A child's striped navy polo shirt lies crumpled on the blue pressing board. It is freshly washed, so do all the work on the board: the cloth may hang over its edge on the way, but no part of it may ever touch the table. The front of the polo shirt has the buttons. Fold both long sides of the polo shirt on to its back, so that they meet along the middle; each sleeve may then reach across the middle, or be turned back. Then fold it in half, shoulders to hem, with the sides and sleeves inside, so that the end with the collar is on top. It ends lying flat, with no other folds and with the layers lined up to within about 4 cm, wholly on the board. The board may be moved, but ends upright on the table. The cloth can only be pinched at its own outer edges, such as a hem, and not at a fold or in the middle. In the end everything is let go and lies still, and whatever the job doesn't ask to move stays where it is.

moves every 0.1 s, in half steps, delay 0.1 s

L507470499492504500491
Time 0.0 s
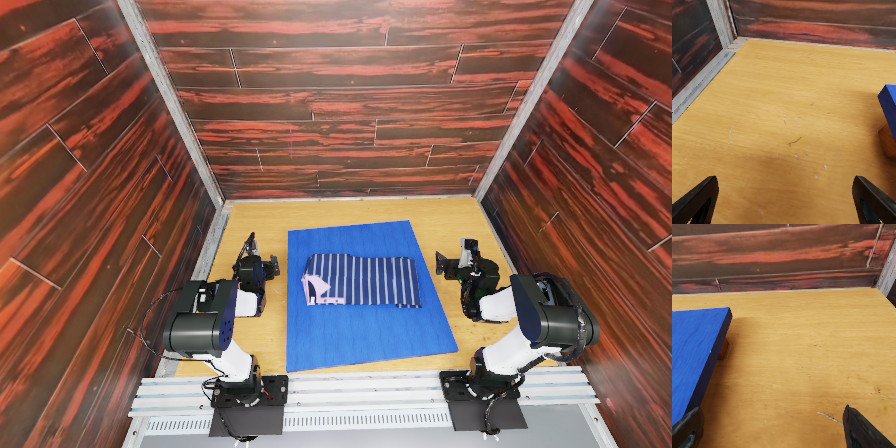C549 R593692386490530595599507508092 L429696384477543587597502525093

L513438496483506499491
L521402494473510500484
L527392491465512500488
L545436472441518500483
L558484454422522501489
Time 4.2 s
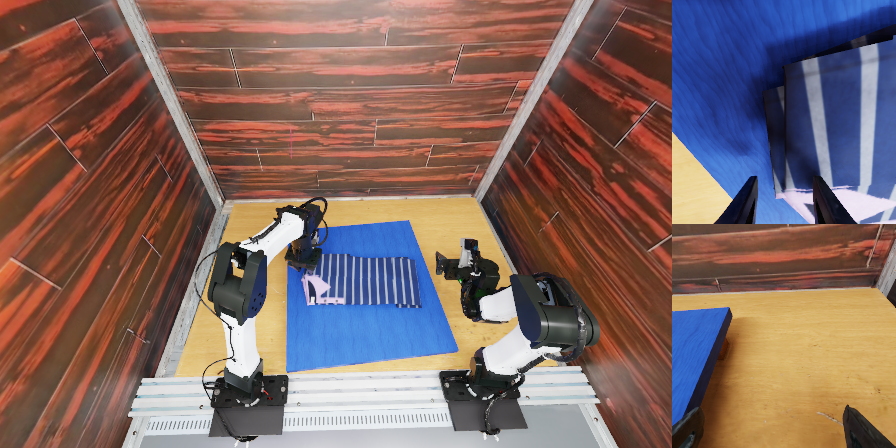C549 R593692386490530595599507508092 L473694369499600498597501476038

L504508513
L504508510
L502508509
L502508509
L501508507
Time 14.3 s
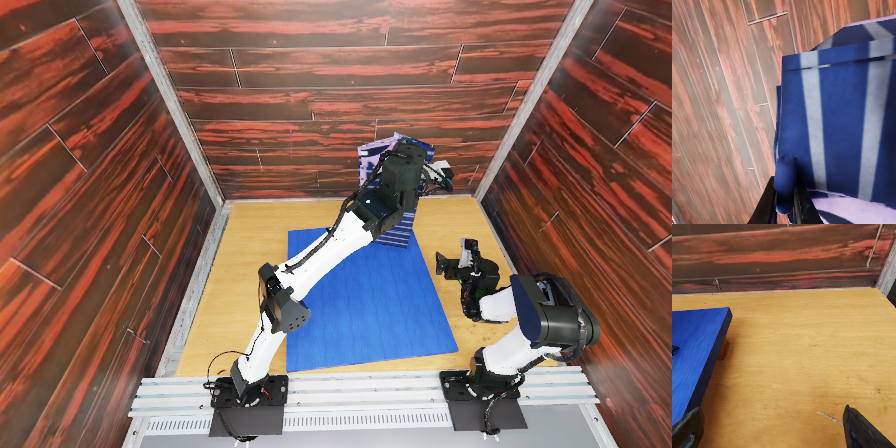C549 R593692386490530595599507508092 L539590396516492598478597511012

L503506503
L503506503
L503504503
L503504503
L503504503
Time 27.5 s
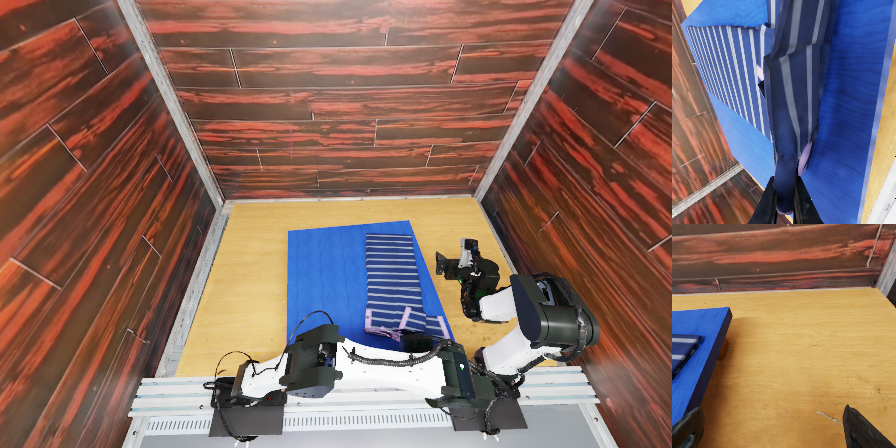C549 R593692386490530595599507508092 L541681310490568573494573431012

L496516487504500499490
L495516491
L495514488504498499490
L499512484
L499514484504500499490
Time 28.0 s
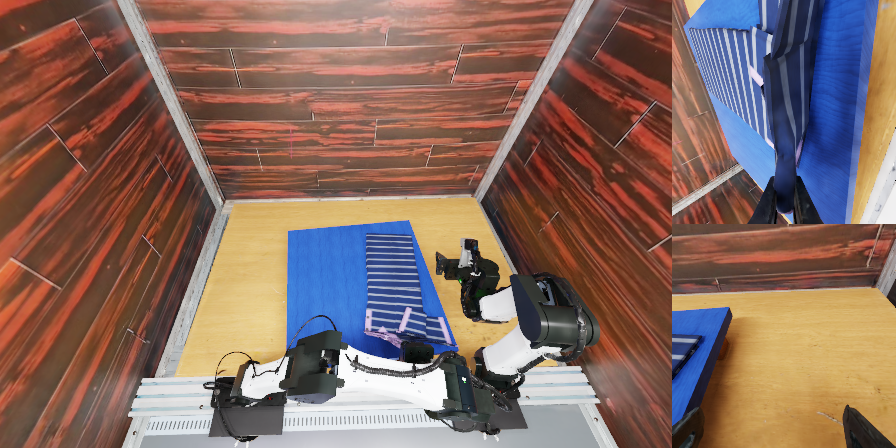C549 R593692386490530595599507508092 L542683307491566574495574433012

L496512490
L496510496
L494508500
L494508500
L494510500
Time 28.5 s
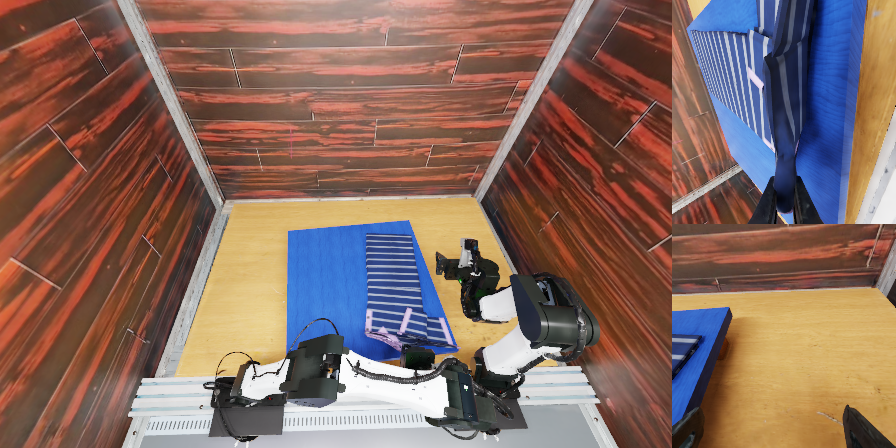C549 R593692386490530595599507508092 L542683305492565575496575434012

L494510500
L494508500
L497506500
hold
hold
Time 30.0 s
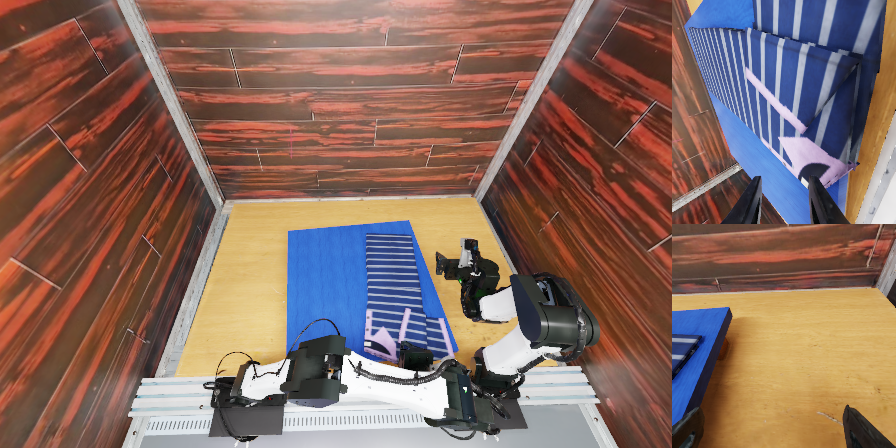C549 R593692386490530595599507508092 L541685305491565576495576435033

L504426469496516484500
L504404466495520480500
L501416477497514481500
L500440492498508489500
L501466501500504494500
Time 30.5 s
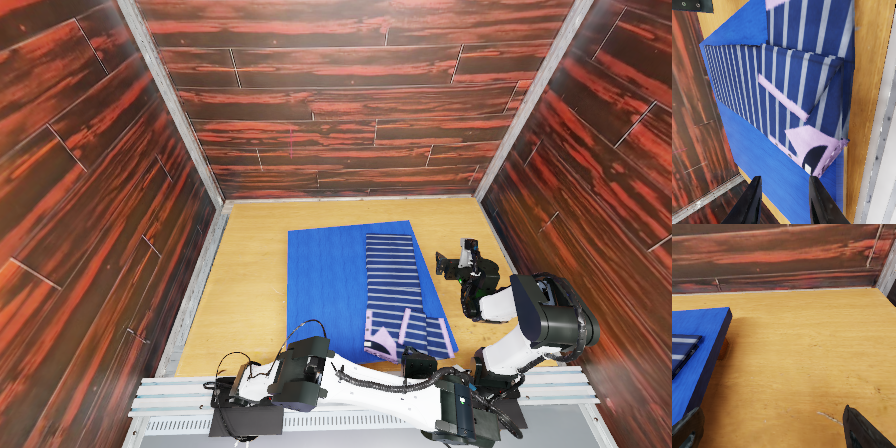C549 R593692386490530595599507508092 L542676299502566575495575434033

L501478504
L498480504
L498480504
L498480504
L498480504
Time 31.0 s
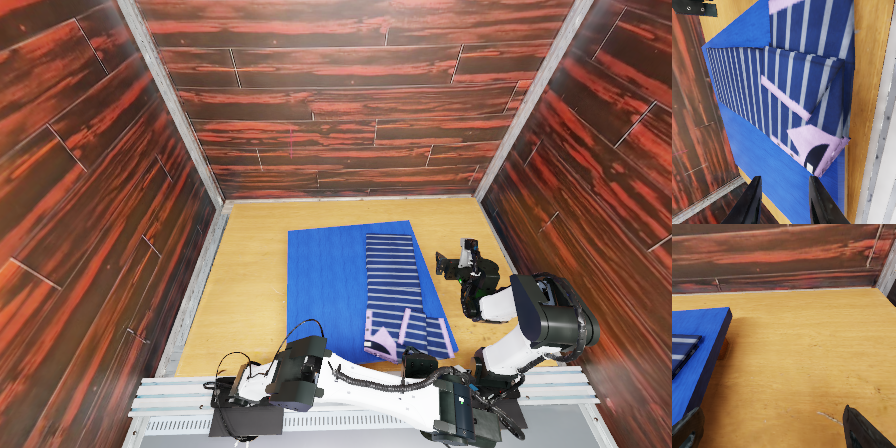C549 R593692386490530595599507508092 L542675299503566575494575434033

L498480504
L498484504
L500490503
hold
hold
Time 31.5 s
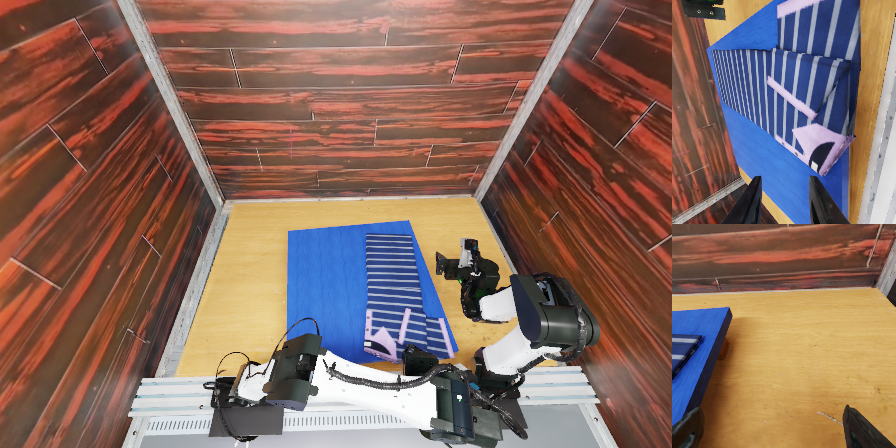C549 R593692386490530595599507508092 L542672299505566575495575434033

L500506500
L500506500
L500506500
L500506500
L500506500
L500506500
L500506500
L500506500
L502512520489480480500
L507520540480458458500
L509526557473440438500
L513522561466430422500
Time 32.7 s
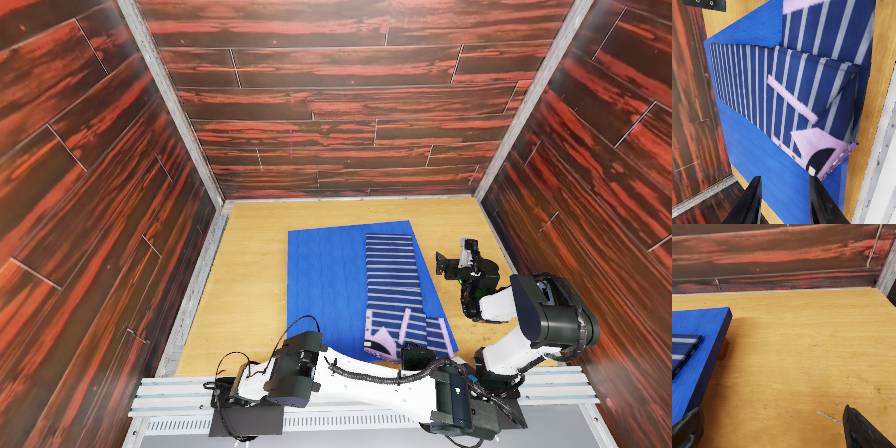C549 R593692386490530595599507508092 L542674303503568574507573432033

L518518554465428415500
L525518548464428411500
L531520545465428409500
L532522547464428411500
L535520547464428408500
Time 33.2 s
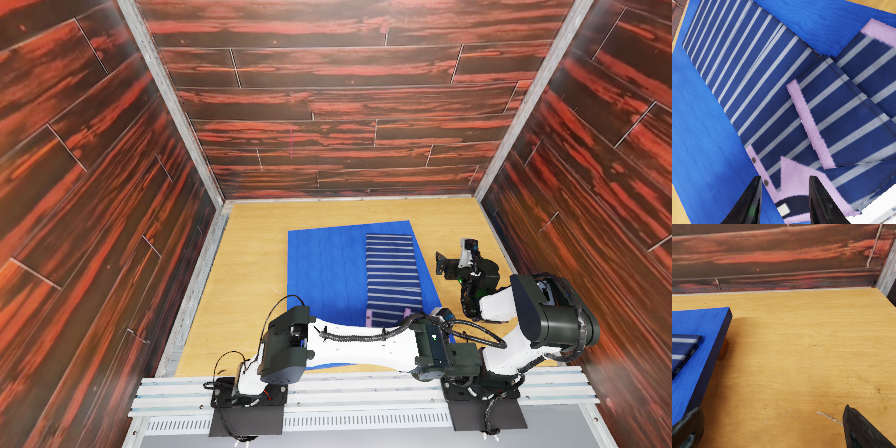C549 R593692386490530595599507508092 L542678318504577563564547439033

L536518548464428408500
L536508530473448430500
L536496510481470450500
L533492494489488467500
L523492487491494478500
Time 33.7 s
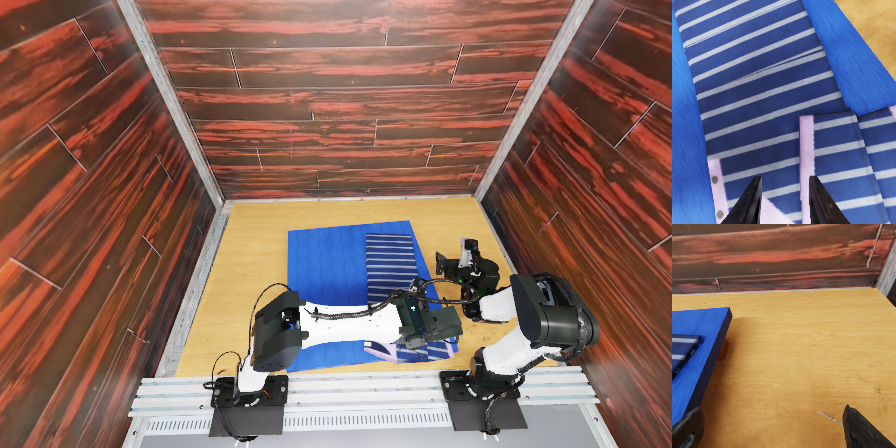C549 R593692386490530595599507508092 L544682327513582556592510463033

L517492489494498484500
L513490491493498487500
L512490492496500490500
L507494493497500494500
L504498496
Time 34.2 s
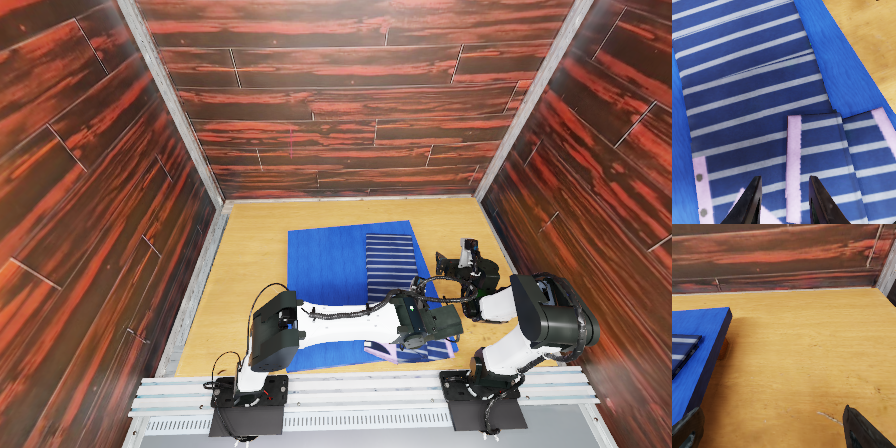C549 R593692386490530595599507508092 L546681326517583554594503465033

hold
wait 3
L504522507
L509542516
L508542514
L508552517
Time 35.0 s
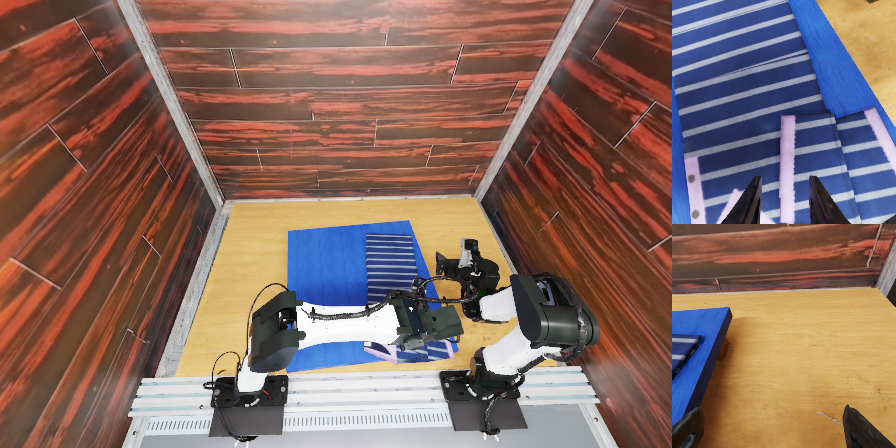C549 R593692386490530595599507508092 L547682326519582553594500465033

L509556519
L509562522500502506500
L505556520500502508500
L503548519501502507500
L503544519501502507500
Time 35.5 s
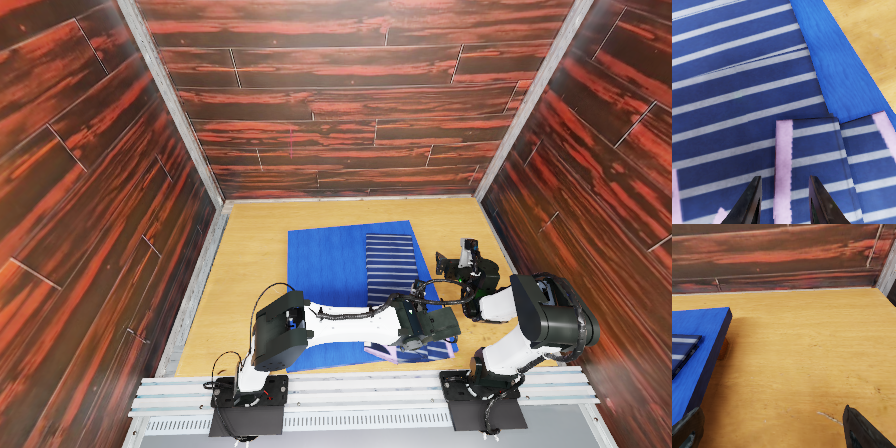C549 R593692386490530595599507508092 L549687327520582553594499465033

L501546518501502507500
L499546517500502508500
L498546515500502508500
L498546513500502508500
L497544511500502508500
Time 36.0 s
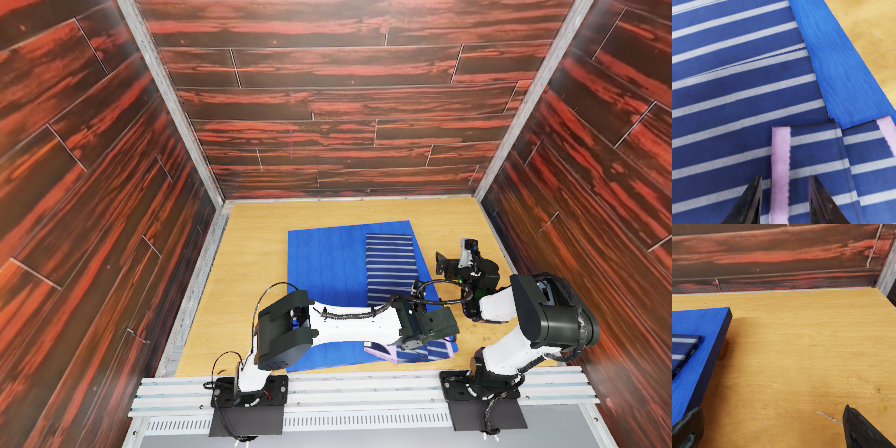C549 R593692386490530595599507508092 L550690329521582554594499465033

L495540510500500508500
L494536511500500508500
L494532511500500508500
L493532510500500508500
L493532510500500508500
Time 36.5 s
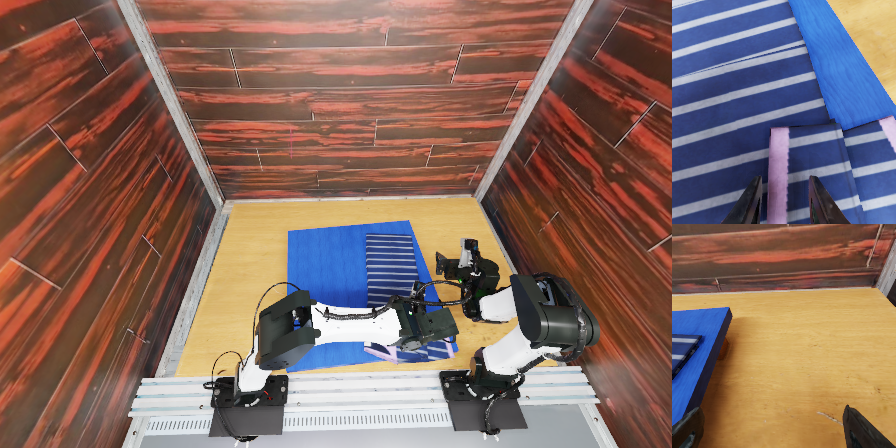C549 R593692386490530595599507508092 L550692329522582554594498465033

L491528508500500508500
L494516505500502506500
L497506503
L497506503
L497506503
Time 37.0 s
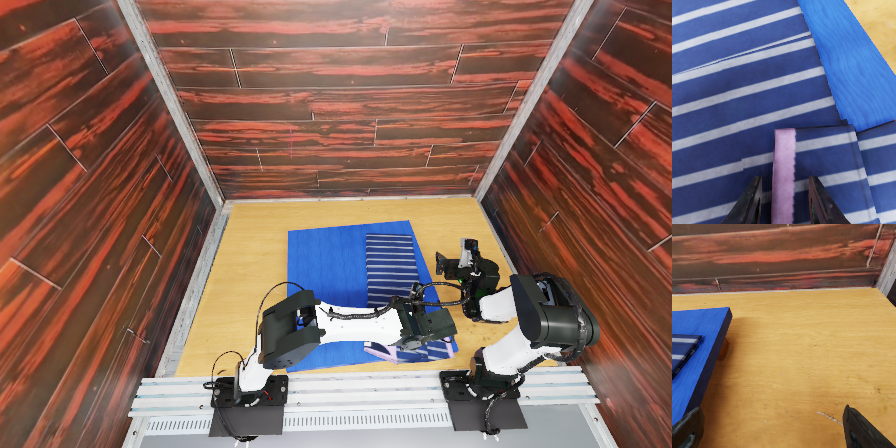C549 R593692386490530595599507508092 L549694330520582553593501464033

L497506503
L497506503
L496506501
L497506500
L497506500
L497506500
L497506500
L497510500
L497514500
L497514500
L497514500
L496514498
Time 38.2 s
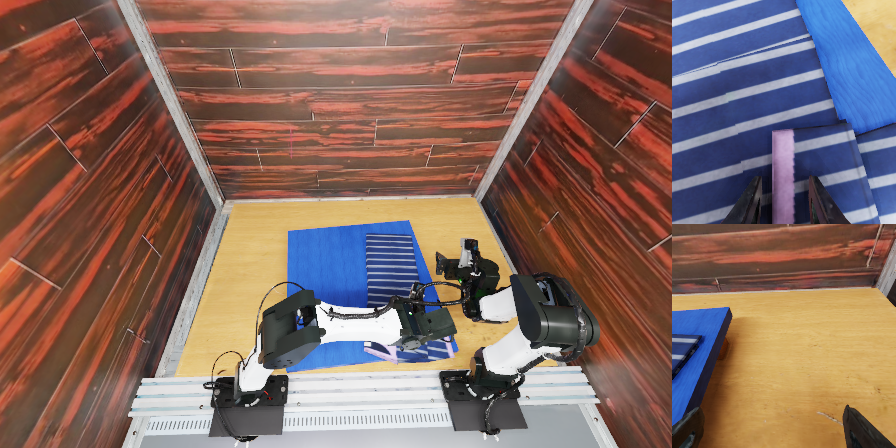C549 R593692386490530595599507508092 L550695330520582554593501464033

L496514498
L494514497
L496514498
L494514497
L494514497
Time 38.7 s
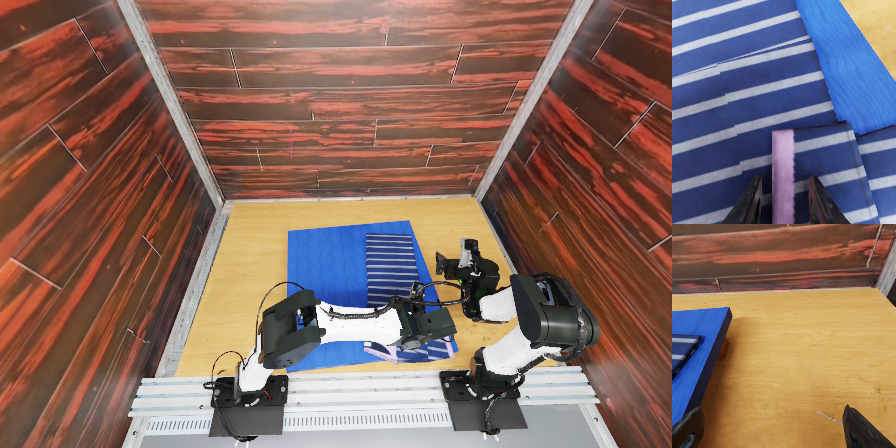C549 R593692386490530595599507508092 L550695330521582554593500464033

L494514497
L494514497
L494514497
L494514497
L494514497
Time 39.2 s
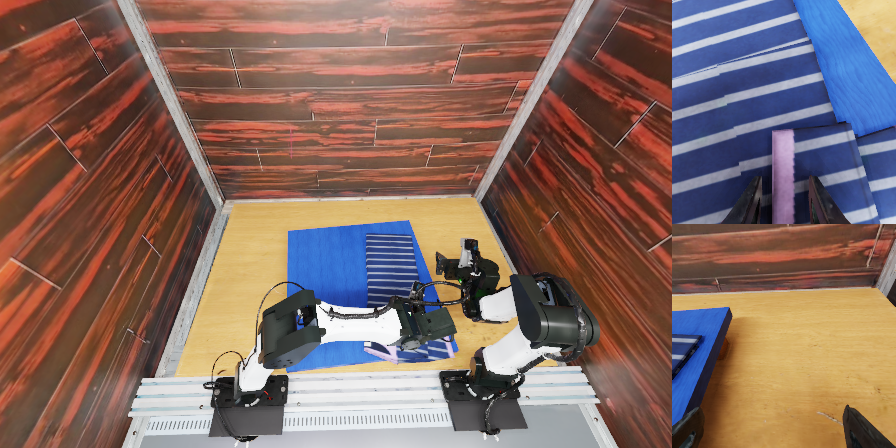C549 R593692386490530595599507508092 L550695331521581554593500464033

L493514495
L493514495
L493514495497500506466
L493512495497500506466
L489514494495500507486
L492514488495502507489
L492514488495502507489
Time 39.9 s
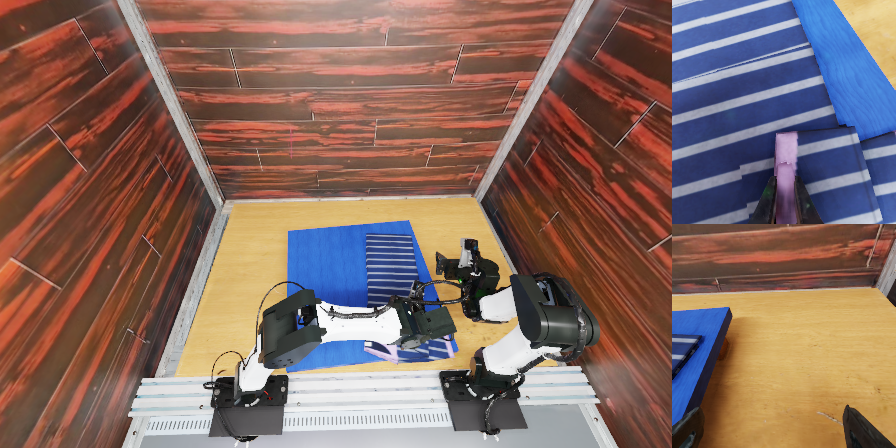C549 R593692386490530595599507508092 L550695331521581555594500465012

L492514491495502507489
L492512491495500507490
L492512491497500506490
L492512491497500506490
L492512491495502507490
L492512491495502507490
L492512491497500506490
L492512491497500506490
L492512491497500506490
L492512491495502507490
L492512491495502507490
L492512491497500506490
L492512491497500506490
L492512491497500506490
L506482489498502510490
L522452485499502514490
L532422484501500518490
L536394483504500513490
L522362482507500507490
L506340483510500505490
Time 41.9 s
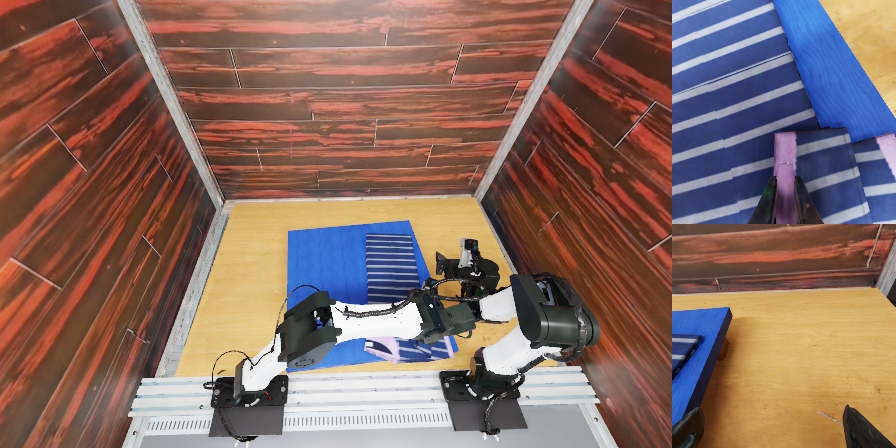C549 R593692386490530595599507508092 L556690331511584553593510464012

L482334489511500503490
L462338494513498505490
L435348497511500503490
L422352501510504496490
L402358503509506492490
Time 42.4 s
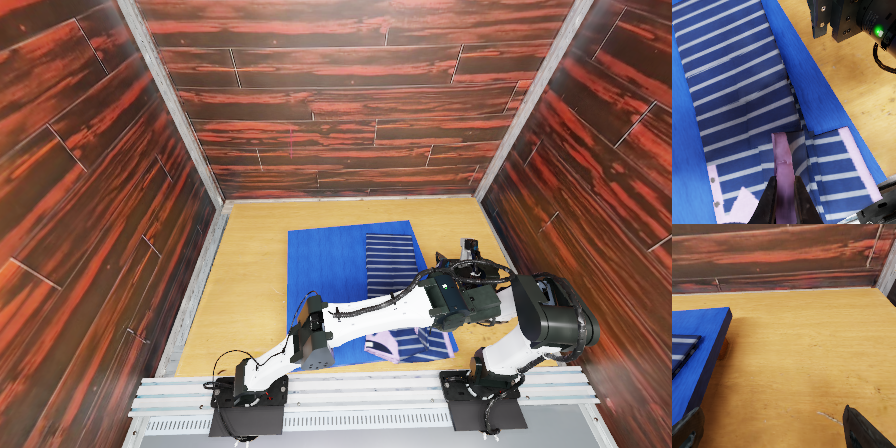C549 R593692386490530595599507508092 L555667329508584553592514463012

L428368501511506485490
L426352506510506475490
L428370507510504475490
L416386507509504481490
L416394507509502481490
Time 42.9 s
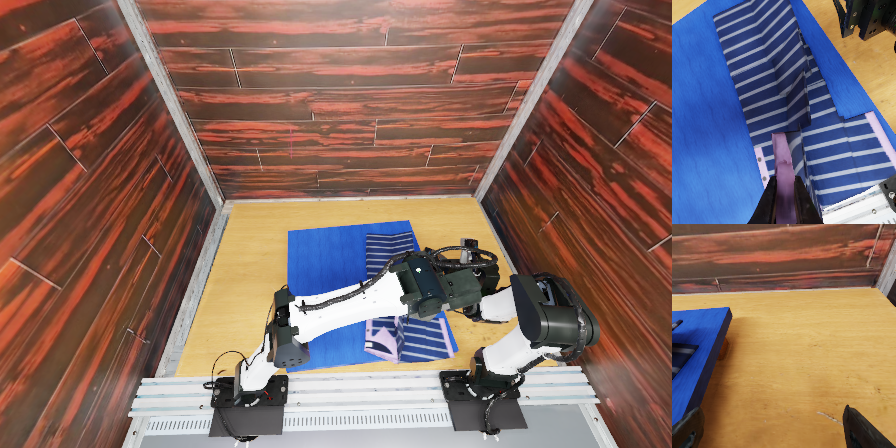C549 R593692386490530595599507508092 L540654330508585552591516461012

L416402507511500479490
L412412505509498481490
L413420506509498481490
L413426506509498478490
L411436506509498478490
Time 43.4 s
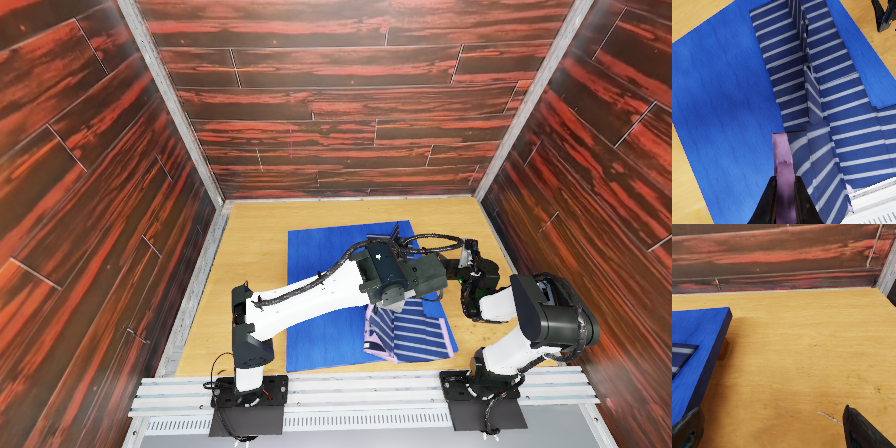C549 R593692386490530595599507508092 L523648331505585552592517463012

L418442508511500476490
L422450510511500474490
L426460511511502471490
L433466510510504469490
L436470510513504467490
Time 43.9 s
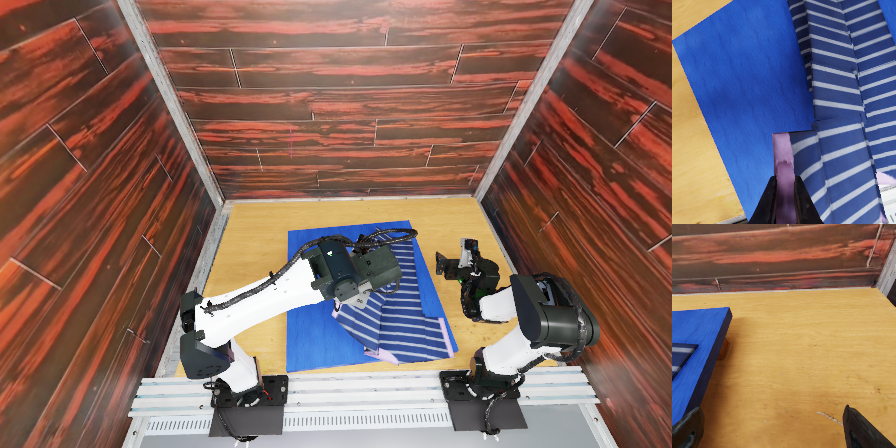C549 R593692386490530595599507508092 L503649333503587550593516466012

L440474512513506467490
L444476510513506467490
L450484514515506469490
L456492514517508471490
L461494514517508474490
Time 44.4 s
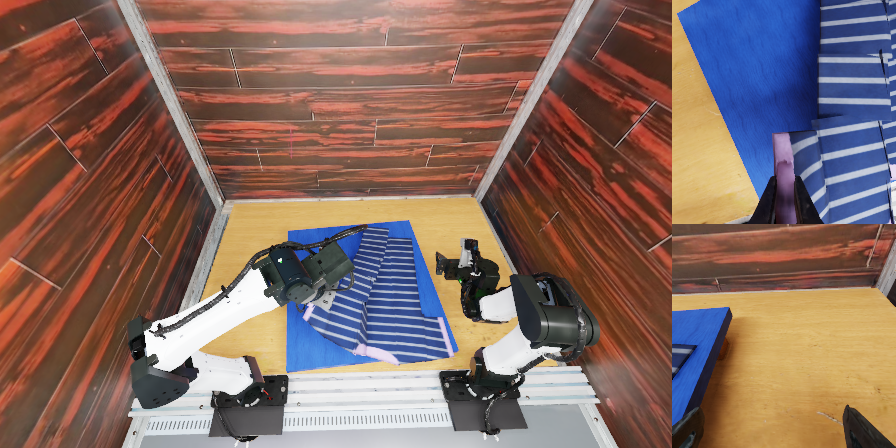C549 R593692386490530595599507508092 L486656333507588547594509468012

L465498516518508475490
L470502517521510475490
L475502517522510477490
L478504520524510478490
L482506525526510478490
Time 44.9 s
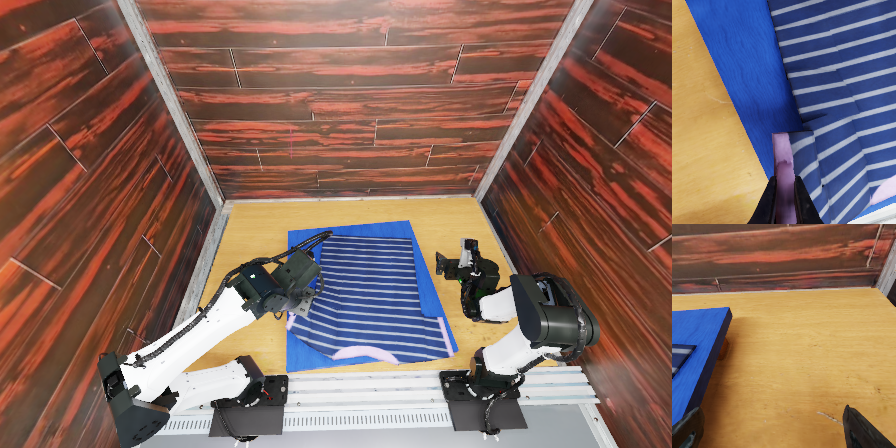C549 R593692386490530595599507508092 L474668333509590543595506468012

L483506523526508481490
L489510526526510481490
L495512530529510481490
L503498530529508481490
L510496532530508483490
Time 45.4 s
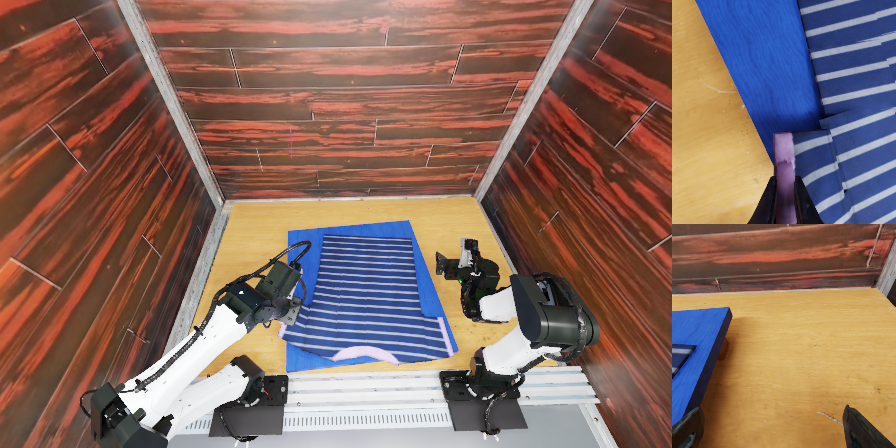C549 R593692386490530595599507508092 L466682333511590542595503468012

L517490536530508483490
L513496534529506484490
L516478535530506486490
L517470536532504484490
L518466538532504484490
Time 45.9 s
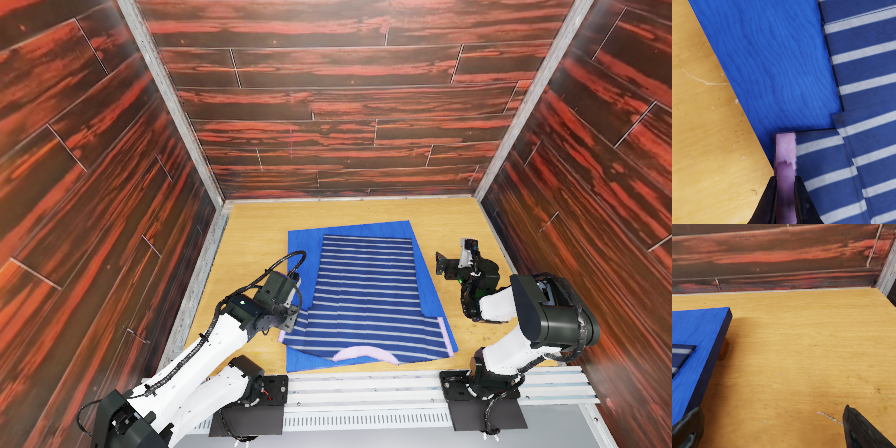C549 R593692386490530595599507508092 L464692332513590541594502466012

L514472536530502486490
L514470536529502487490
L515466537529502487490
L517464536529502487490
L513468532527504488490
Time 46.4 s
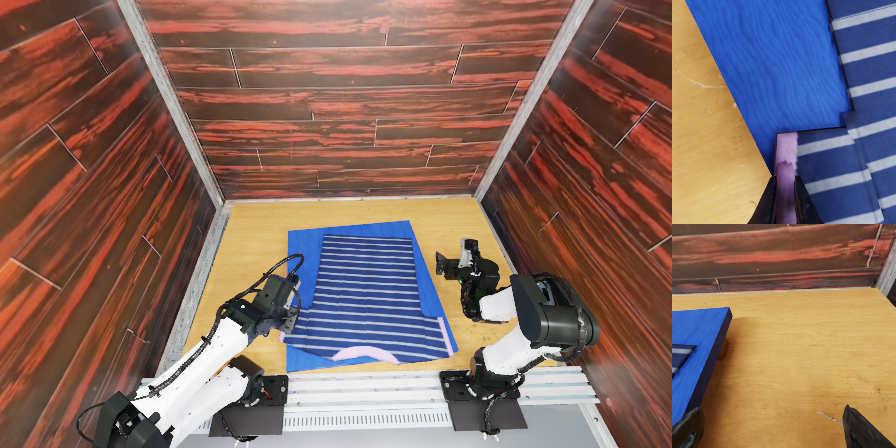C549 R593692386490530595599507508092 L463695334514589544594501466012

L512474527524504491490
L510472523522502491490
L511470520520502492490
L511466520520502492490
L509466519519502494490
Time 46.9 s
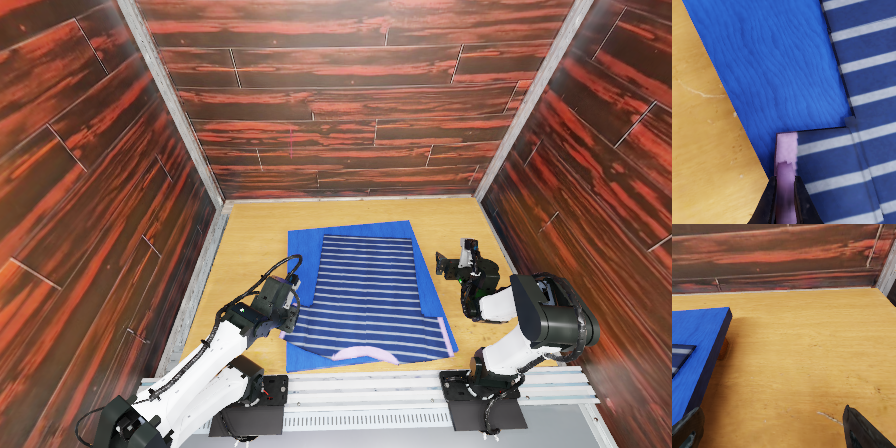C549 R593692386490530595599507508092 L464695335516587547594501465012

L509466519519502494490
L509466519517502492490
L509470516516502494490
L509474516514502495490
L508478514512500495490
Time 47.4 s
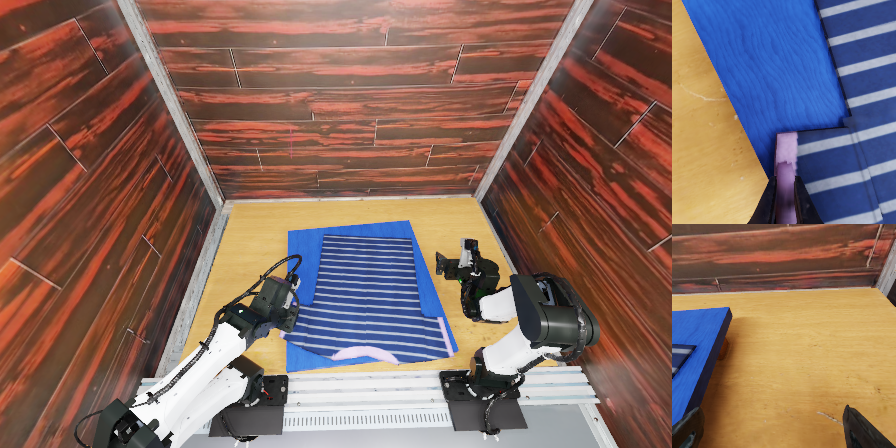C549 R593692386490530595599507508092 L464694335518585549594501465012

L507486513507500496490
L504488510
L504492507
L504492504
L503494503
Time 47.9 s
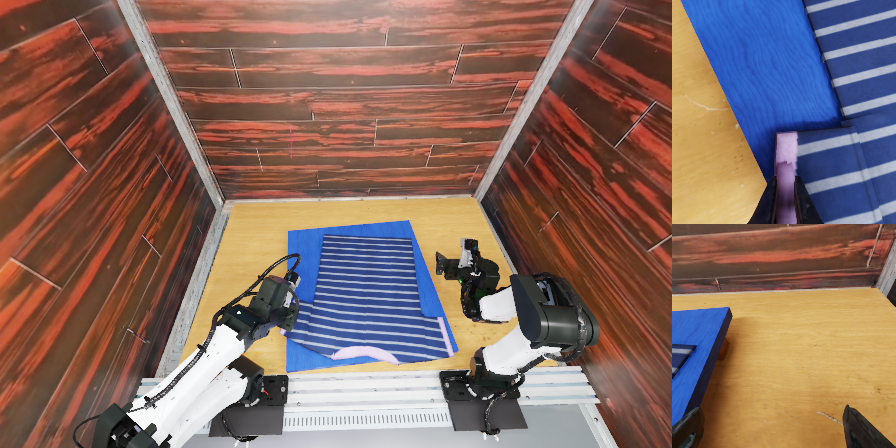C549 R593692386490530595599507508092 L465692337519583552594501465012

L501494501
L501494501
L501494501
L501496501
hold
hold
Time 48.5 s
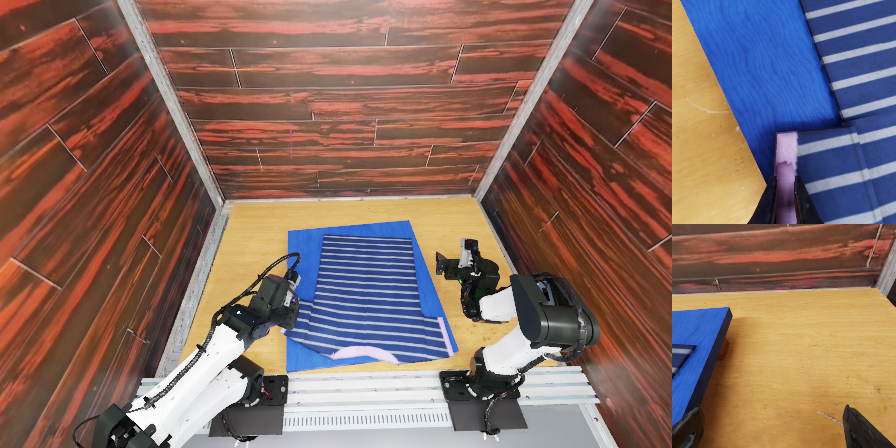C549 R593692386490530595599507508092 L465692337520582553594501465012

hold
L499500499500500500523
L499500499500500500523
L499502499499500501518
hold
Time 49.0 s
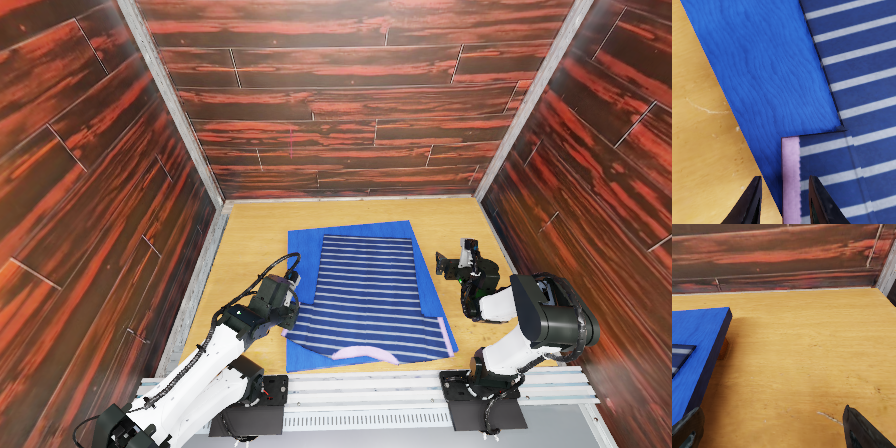C549 R593692386490530595599507508092 L465692337520582553594501465033

hold
hold
L499476499
L499454499
L500434500
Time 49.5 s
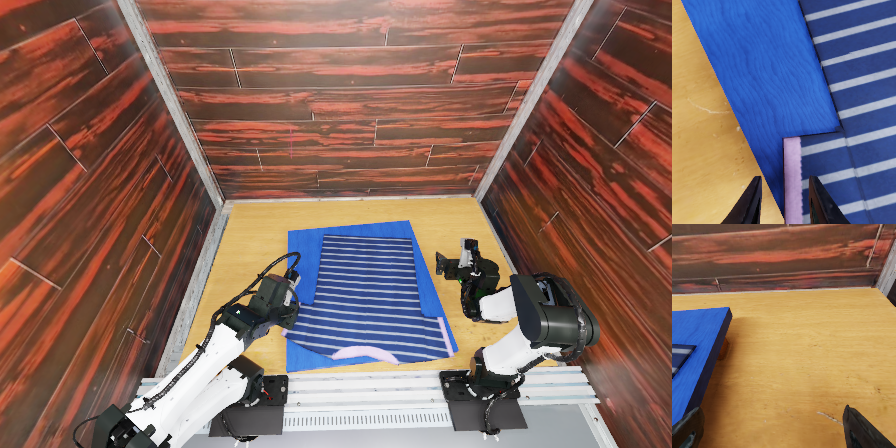C549 R593692386490530595599507508092 L465689338520582554594500465033

L499434496
L495466488494500503500
L492496486491500505500
L492518486490500507500
L495518488491500505500
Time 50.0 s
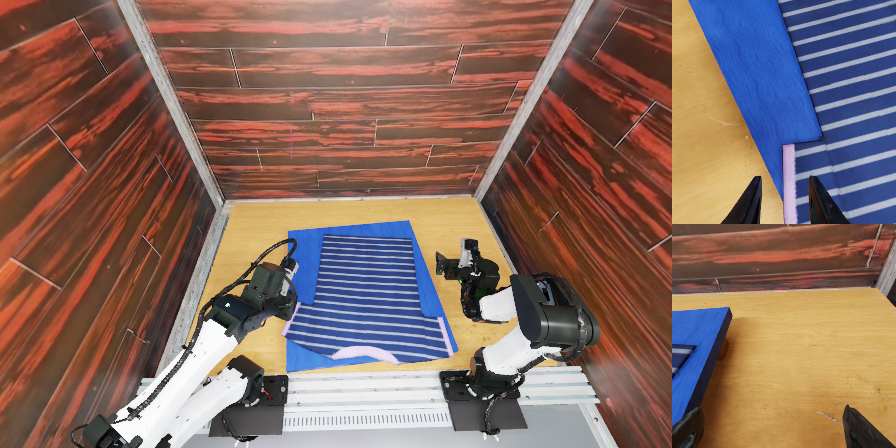C549 R593692386490530595599507508092 L466677338521580556594500465033

L496514493494500503500
L496512496
L497510497
L500510497
L500508497
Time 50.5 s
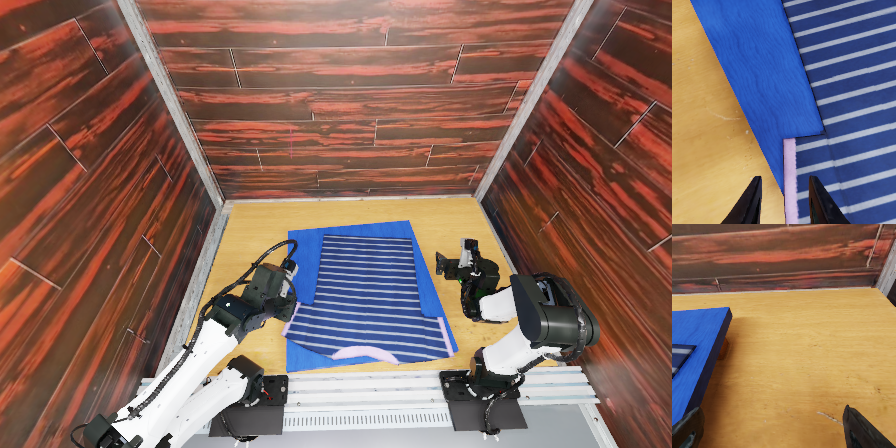C549 R593692386490530595599507508092 L465678338520581554594500465033

L499506499
L499506499
L499506499
L499504499
hold
hold
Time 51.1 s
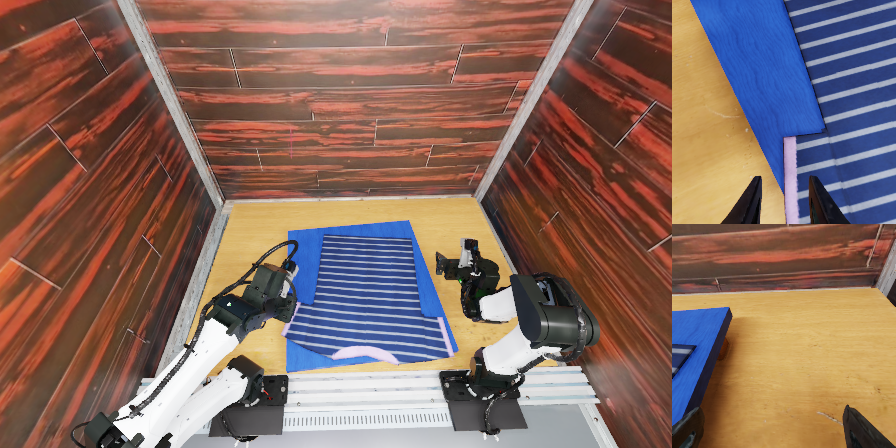C549 R593692386490530595599507508092 L465679337520582553593500465033

hold
R496474493496502498488 L513502505504494499500
R491446487490502498488 L525504507507486499500
R485422478487504498480 L538504511513478496500
R478418474482504498486 L539502521517470495500
R484474474475504499492 L522496526516470494500
R479514454460508498490 L513490529516470494500
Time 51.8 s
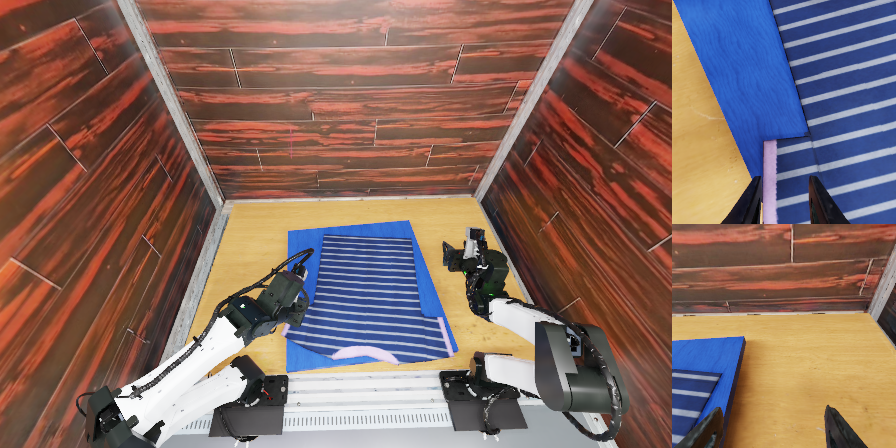C549 R591673384491526596600506508067 L472682336518581555594502466033

R473528438453510497490 L510486526516474494500
R471514439462510497495 L511488520514478495500
R473500435468512497491 L509490516512482495500
R473516430466516496491 L506492516510484496500
R465524418462514494495 L508492514509486495500
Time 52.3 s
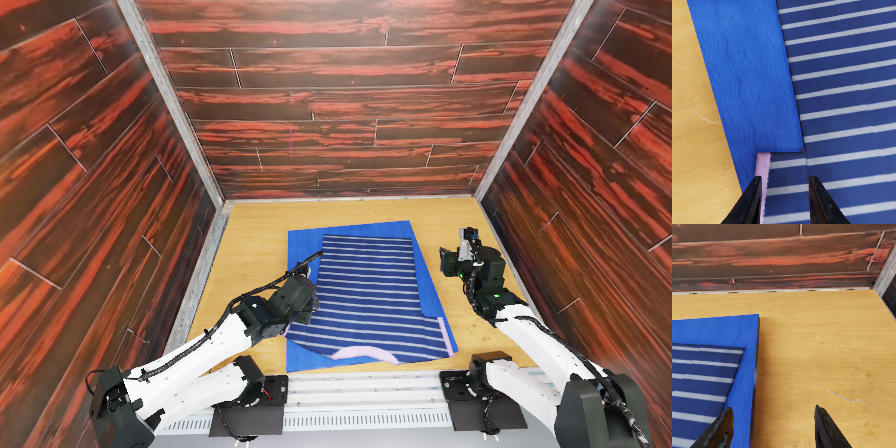C549 R583672374492543590600506506052 L474682339513578561597502476033

R480516434470516495500 L507492513509488495500
R489510434472518493492 L507490510509488495500
R487510430472520493492 L507492510509488498500
R475506420470518495495 L507492510509490498500
R487502433478520493500 L505492512509490498500
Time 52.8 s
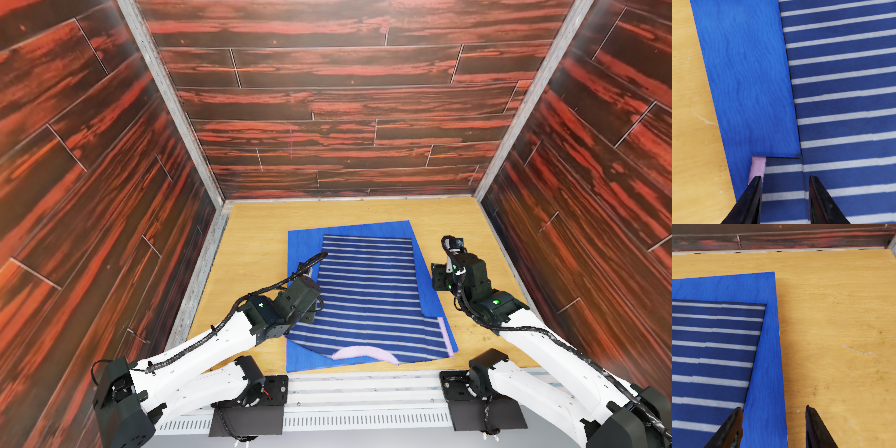C549 R573675361494558581600504504042 L476683339511578562598503479033

R493506433478522493492 L505492512509488498500
R493512430478524491492 L509492510510488496500
R483512426476522492500 L511494512509488498500
R497510443482520492500 L508490512509488495500
R508514452490520493500 L509490513510486496500
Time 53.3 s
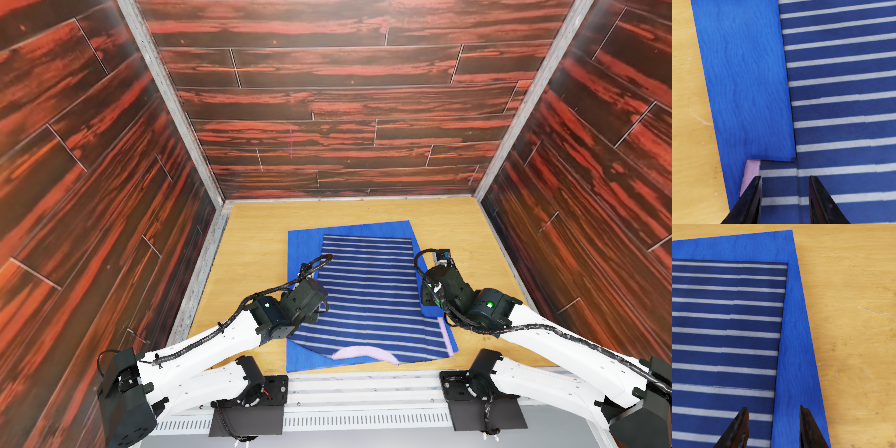C549 R563676348497570572600503501034 L477684340509577564598503482033

R512516459496518493500 L512488513512486495500
R504512463502514493500 L515490513510486496500
R505512473503512494500 L512486513512486495500
R508510479505512493500 L511484515512488495500
R512508484505510493500 L511480515512488495500
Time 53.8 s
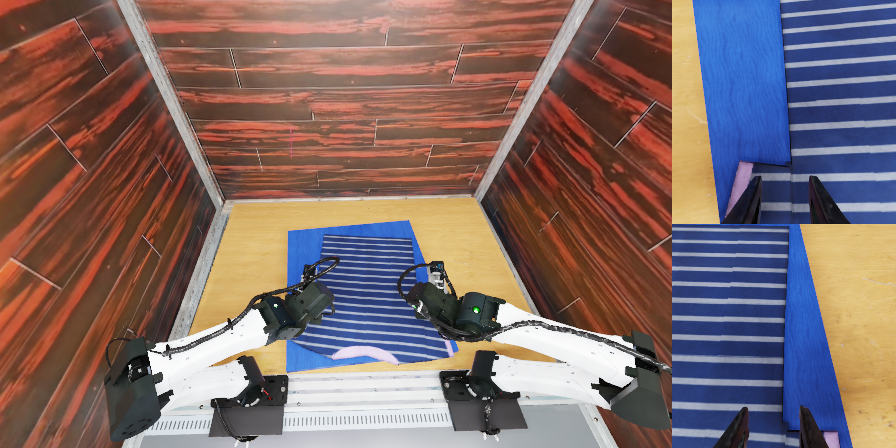C549 R560680340500573568600502497034 L479685340506576565599504486033

R513510485503510492500 L509480513510488493500
R513510488503508492500 L509480513510490493500
R512510486505506490500 L511478515510490493500
R512510486505506490500 L511478515512490495500
R516508491505506490500 L511478512509492495500
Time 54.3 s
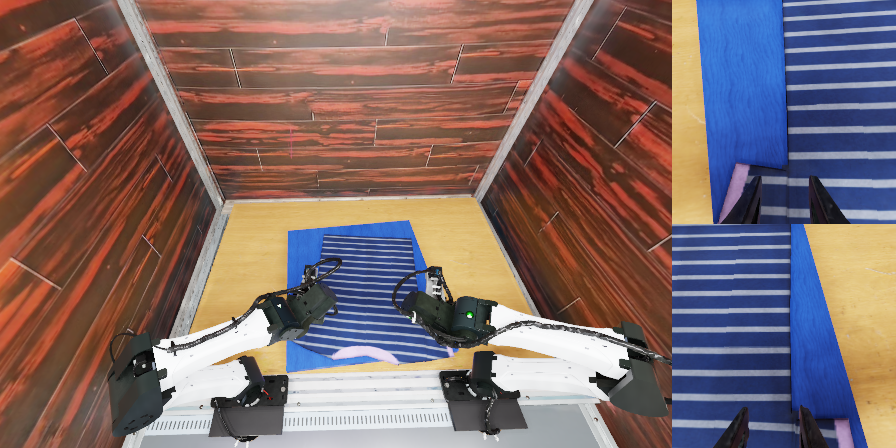C549 R558681337501573568600504495034 L480685341504575566599504489033

R520506495503506489500 L509476513509492495500
R523504498503504489500 L508474512510494493500
R523502498505502487500 L508476512509494495500
R523502498505502487500 L507478510509494495500
R521502499505502487500 L507480510507496496500
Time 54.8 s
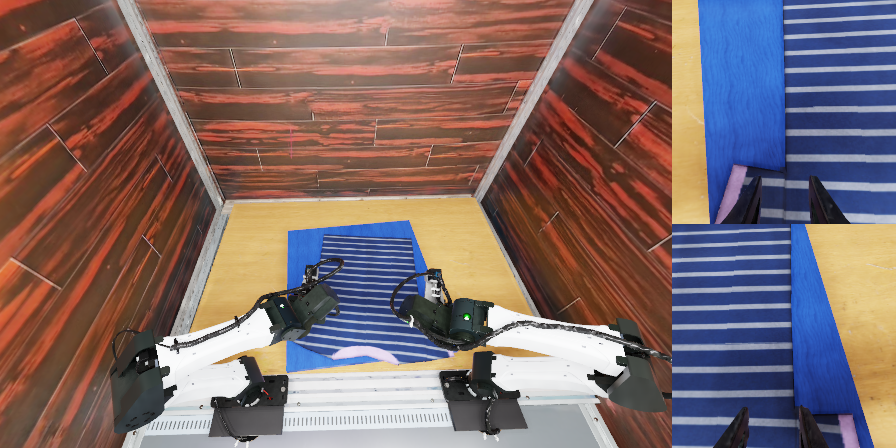C549 R557682336502573568600504493034 L480685341504574568600503491033

R518500499503502489500 L503488506506496497500
R513500499502502493500 L500496503
R507500499
hold
hold
